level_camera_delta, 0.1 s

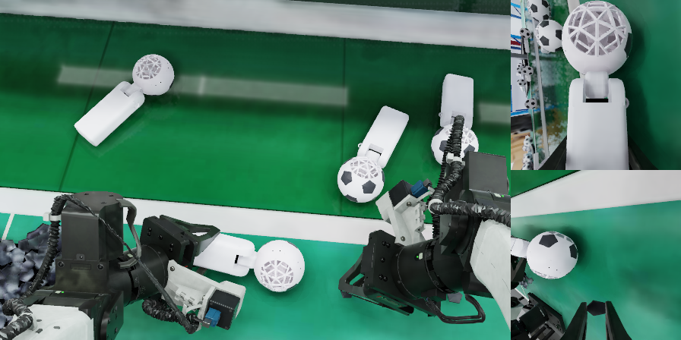R 117 646 230, -55 82 13, 81 57 -15, 17. L -62 662 286, 62 58 52, -24 78 -58, 44. Camera 709, 0 85 52, 100 0 0

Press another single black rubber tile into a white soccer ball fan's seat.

R469482512515504525483 L500500500500500500456
